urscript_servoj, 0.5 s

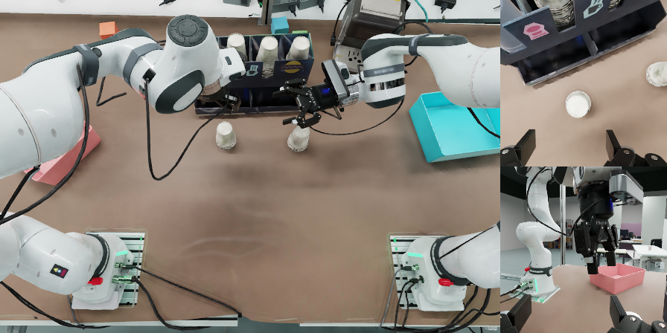R joints 16 22 14 -122 97 101 -145, 397 -13 281, -29 96 0, 96 29 0, 87. L joints -23 -6 -19 -129 1 131 -23, 408 158 277, 16 -6 -99, -37 -93 0, 79. Camera -34 79 1033, 32 -2 -95, 0 -100 2
servoj([0.2732, 0.3868, 0.2375, -2.1286, 1.6850, 1.7619, -2.5352]) # right
rq_move(2) # right
servoj([-0.4036, -0.1051, -0.3323, -2.2444, 0.0227, 2.2945, -0.4048]) # left
rq_move(24) # left

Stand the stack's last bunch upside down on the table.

servoj([0.2732, 0.3869, 0.2381, -2.1286, 1.6849, 1.7634, -2.5352]) # right
rq_move(0) # right
servoj([-0.4029, -0.0994, -0.3329, -2.2387, 0.0194, 2.2920, -0.4018]) # left
